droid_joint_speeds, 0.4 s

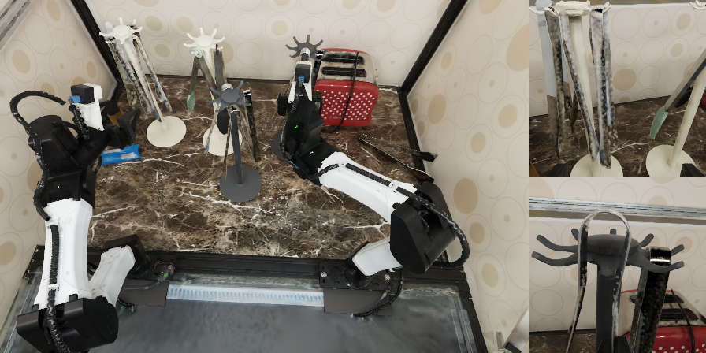R joints 41 83 57 31 49 -8, 399 -124 342, 99 -13 5, -14 -99 6, 3. L joints 18 43 43 -9 32 5, 301 310 322, 96 -25 -14, -25 -97 1, 73. Camera -158 -40 862, 48 0 -88, 4 -100 2

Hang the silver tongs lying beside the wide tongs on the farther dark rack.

[-0.01, -0.01, 0.00, -0.01, -0.02, 0.01, 1.00, 0.00, 0.00, 0.00, 0.00, 0.00, 0.00, 0.20]
